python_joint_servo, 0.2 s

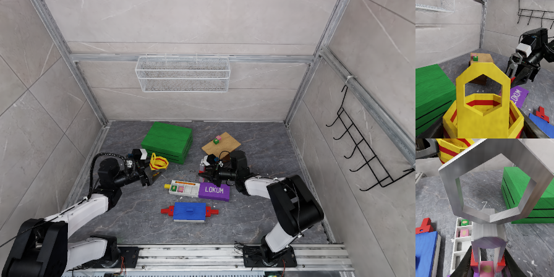R joints 23 92 36 29 -48 -21, 309 -43 125, 27 91 -31, 96 -28 1, 26. L joints -7 69 24 32 52 4, 298 136 199, 51 -85 -12, -85 -52 11, 67. Camera -138 -54 877, 65 -1 -76, -1 -100 1
right.servo_j([0.399, 1.611, 0.628, 0.501, -0.837, -0.375])
right.gripper.move(0.026)
left.servo_j([-0.115, 1.200, 0.410, 0.561, 0.903, 0.077])
left.gripper.move(0.067)

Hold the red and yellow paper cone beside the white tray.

right.servo_j([0.402, 1.623, 0.624, 0.481, -0.860, -0.395])
right.gripper.move(0.020)
left.gripper.move(0.060)
